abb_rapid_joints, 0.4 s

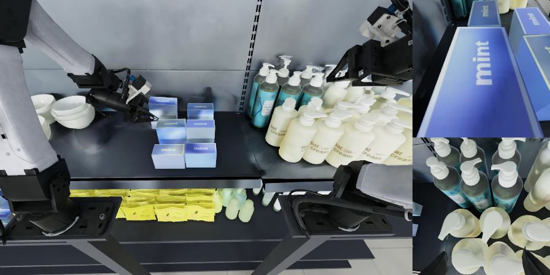R joints -28 49 59 -64 -27 -18, 219 -339 246, 68 15 -72, 5 -99 -16, 72. L joints 1 111 60 -35 64 88, 331 166 72, 6 -89 -44, -100 -4 -5, 39. Camera -165 3 404, 75 -2 -66, -2 -100 1
T_ROB_R: MoveAbsJ [-28.2,48.8,58.6,-63.8,-26.6,-18.3], vmax, fine, tool0;
T_ROB_R: g_MoveTo 71.5;
T_ROB_L: MoveAbsJ [1.2,110.9,59.6,-34.5,63.9,88.0], vmax, fine, tool0;
T_ROB_L: g_MoveTo 38.9;

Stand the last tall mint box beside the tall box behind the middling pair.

T_ROB_R: MoveAbsJ [-32.9,50.3,59.9,-66.1,-26.5,-26.0], vmax, fine, tool0;
T_ROB_R: g_MoveTo 72.0;
T_ROB_L: MoveAbsJ [0.6,116.0,62.6,-37.9,69.6,92.1], vmax, fine, tool0;
T_ROB_L: g_MoveTo 35.1;
